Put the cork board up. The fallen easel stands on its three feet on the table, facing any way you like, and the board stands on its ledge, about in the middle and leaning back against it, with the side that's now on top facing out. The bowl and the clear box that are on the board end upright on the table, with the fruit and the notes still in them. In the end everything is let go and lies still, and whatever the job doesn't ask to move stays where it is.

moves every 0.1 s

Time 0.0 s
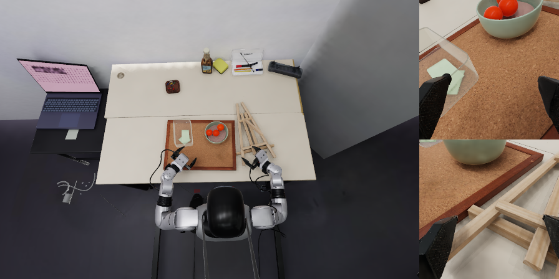C571 R548767320433535565570502572083e578744244 L472756318552539575575521437082e447742236

R497496505500499494500 L504502497498504502491
R494491510501497489500 L508504494495509505491
R490487515501495479491 L514508489491516509486
R488487518501495474491 L518511486489520511490
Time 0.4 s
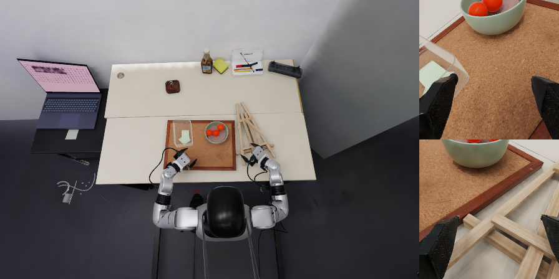C571 R545763324436544563566490574077e579742249 L476757315559548565565521427067e445740238

R488490518502496470491 L520512483487522511485
R489495516501497469495 L519514481486522512490
R492497516502499468493 L517514480486522512485
R494498516502499468494 L516515479486522513490
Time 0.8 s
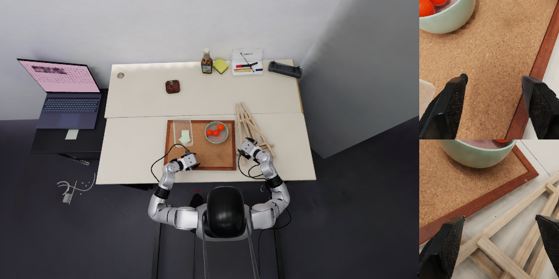C571 R540760330451562562554465577068e579736261 L484761309567564539538515409048e441735246

R498500515502500468492 L514516478486522513491
R502497517503501468495 L512516479487521514500
R507495518502502468493 L509518481488518513500
R512494519502503467495 L505518485489516512500
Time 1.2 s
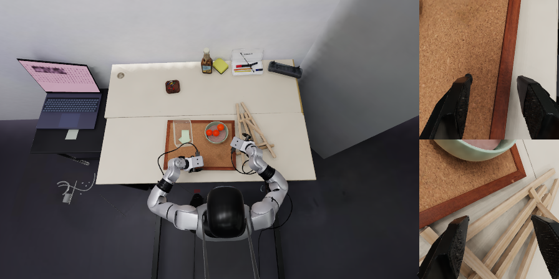C571 R539758336475573564535445576059e575728273 L489765302563577512512505401042e441731254

R516492520501503468493 L501516491491511510500
R518489522502504468495 L499512496494508508500
R521487522502505468500 L499507498497504505500
R522486521502505468500 L498503501499501503500
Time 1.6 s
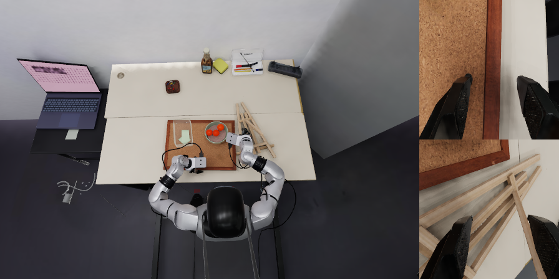C571 R543754343503575566512435575054e568719283 L490769300558582500502498400042e443730258

R525486520502505468500 L498500502
R525486519502505468500 L499498504
R523489515503505471500 L499498504
R520490513503504474500 L499498504
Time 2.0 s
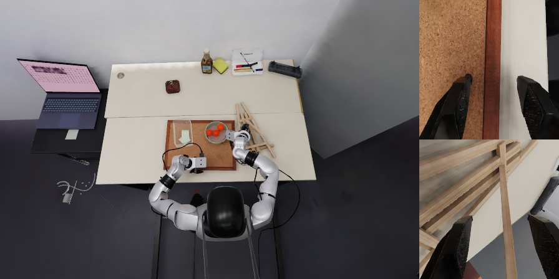C571 R549752348531569565491434575054e560713287 L490769300557582500502498400042e443730258

R517491510503504480500 L498499503
R511490509503503485500 L499499502
R509490507504503491500
R506489506504502496500
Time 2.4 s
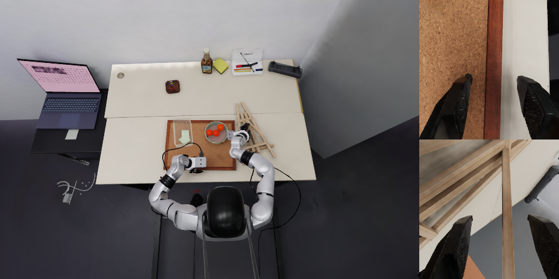C571 R552753349543564564482436575054e556714288 L489769300557582500503498400042e443730258

R504488506504501498500
R502488506504501499500
R502488506504501499500
R502488506504501499500
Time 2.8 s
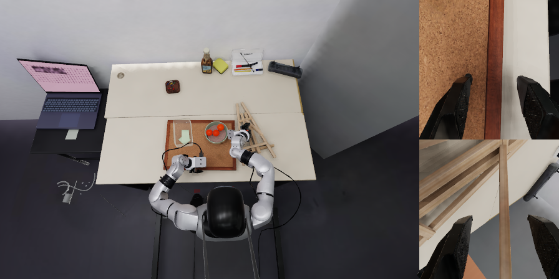C571 R553752350543563565482435574054e556713288 L489769300557582500503498400042e443730258

R501491504
R501495502
R500497501
R500498501
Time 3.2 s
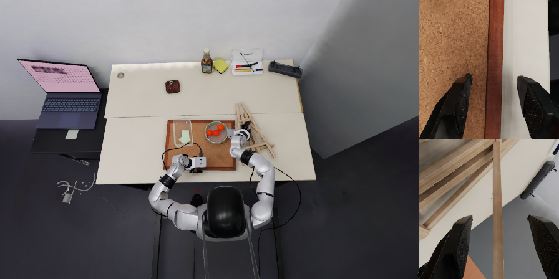C571 R553750350544561566482434573054e556713288 L489769300557582500503498400042e443730258

hold
hold
hold
hold
R503503503 L500504500
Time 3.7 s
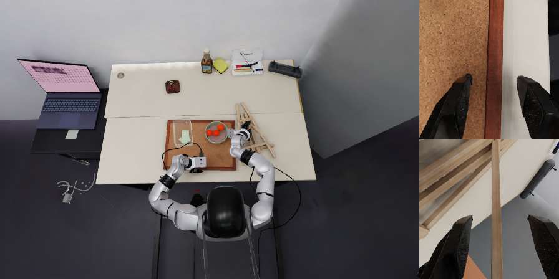C571 R553750351544561566482434573054e555713288 L489769300557582500503498400042e443730258

R506507507 L500509500
R509513511 L499515500
R511519512498499500500 L499520499499501500500
R512518511 L499519499
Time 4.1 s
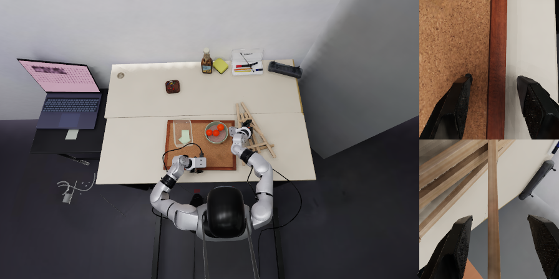C571 R556753355544560567481433572054e554715288 L489773301557582500502499400042e443732258

R511515510 L500517498
R506511505499499501460 L498511493
R505508501499500500460 L497507489
R503506499498500500461 L494507482
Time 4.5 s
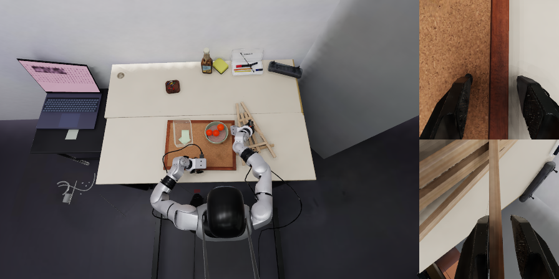C571 R558755357543560567481433572015e553717287 L490775301558582503501503400042e443732256

R502505498498500500480 L493507476496500501500
R502499498499500500492 L493506472496500501500
R502493497499500500492 L492506469495500501500
R509492493499499500492 L492506466495500500500
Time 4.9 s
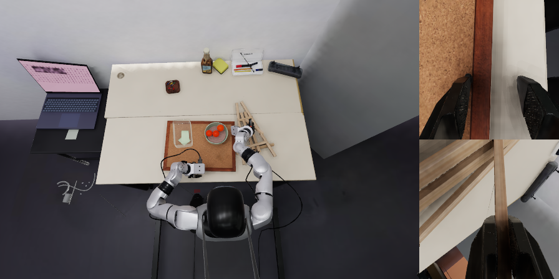C571 R558754356543562566482434573010e555716287 L487775295557582505502505400042e440731250

R513493490500497500492 L493505462494501500500
R516495487501495499492 L493505460494501500500
R518498484500495499492 L493505460493501500500
R517499483500495499492 L493505460493500499500
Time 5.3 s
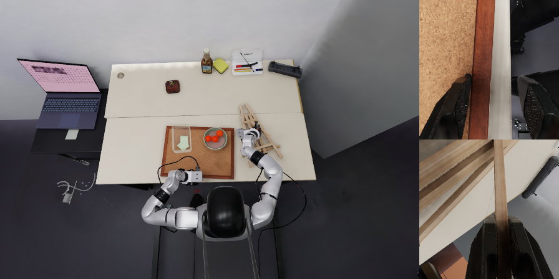C571 R566752352541561568479434572010e566714285 L485775285557582505501505400042e437728241

R514500483500494500492 L494504461494500499500
R515500483500494500492 L494504462494501499500
R516499484501494500492 L494504464494501500500
R513499488502496501492 L494504467494501500500
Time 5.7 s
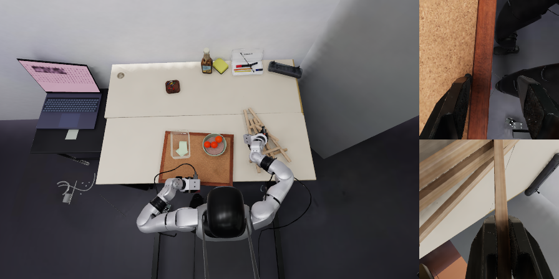C571 R573753346538562569475435572010e575712280 L483775277557582505501505400042e435724234

R506502492501495501492 L495503469494500500500
R502506497501497501492 L496503473494500499500
R502508499 L496504475494500499500
R500506500501499501532 L498504481494500500500
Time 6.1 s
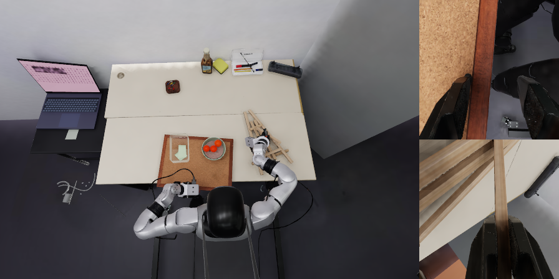C571 R575755344535561571473434570014e579713277 L481775270557582505502505400042e434720228

R500503500500500501532 L499504485494501500500
R500502500500500501524 L500504487494501500500
R501502499500500500505 L500504487494500500500
R500502499 L500504487494500500500
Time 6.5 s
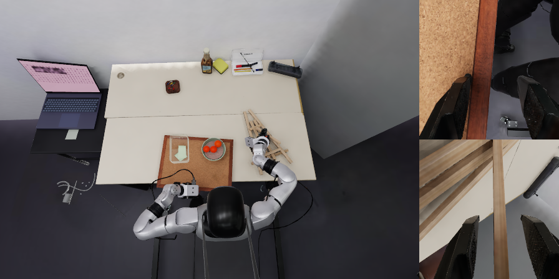C571 R574755344535561571473434570041e579713277 L481775270557582505502504400042e434720228

R500502499 L500504488494500500500
L500504489495500500500
R499505503500502498500 L500504490495500500500
R496509507501504496500 L500503492496500500500
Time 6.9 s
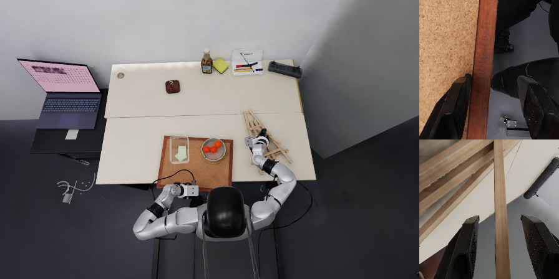C571 R573756345535561571473434570041e577715278 L481775269557582504502504400042e434719228

R496514510502507493500 L500503492496500500500
R496516512503509491500 L500503492496500500500
R497513512503508491500 L500503492496500500500
R500510511503508492500 L500503492496500500500
